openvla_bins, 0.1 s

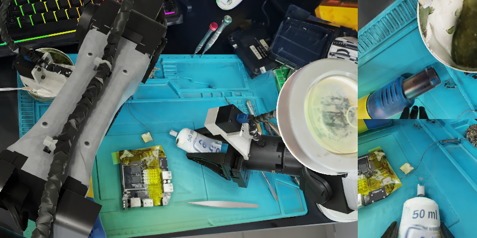R 30 42 775, -92 -9 38, 27 -85 45, 40. L -135 3 697, -35 35 87, 39 -79 47, 11. Camera 707, 29 -36 -89

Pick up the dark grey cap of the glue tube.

128 128 128 128 128 128 94 122 133 132 135 119 109 0
